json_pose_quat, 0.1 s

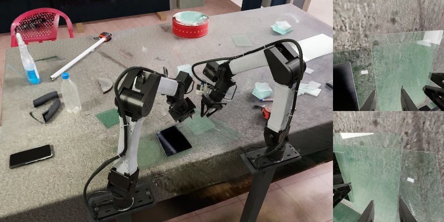R 272 -134 58, 2 40 -92, 17 -90 -39, 31. L 271 -50 56, 15 -41 -90, 10 -90 43, 31. Camera -571 351 891, 72 -26 -65, -34 -94 0
{"right": {"position": [0.272, -0.134, 0.058], "rotation": [0.203, -0.975, -0.082, -0.026], "gripper": 0.031}, "left": {"position": [0.271, -0.050, 0.056], "rotation": [0.215, 0.972, 0.065, 0.061], "gripper": 0.031}}

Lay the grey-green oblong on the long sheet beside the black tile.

{"right": {"position": [0.226, -0.107, 0.075], "rotation": [0.266, -0.961, -0.066, -0.023], "gripper": 0.030}, "left": {"position": [0.223, -0.063, 0.082], "rotation": [0.272, 0.961, 0.011, 0.044], "gripper": 0.030}}
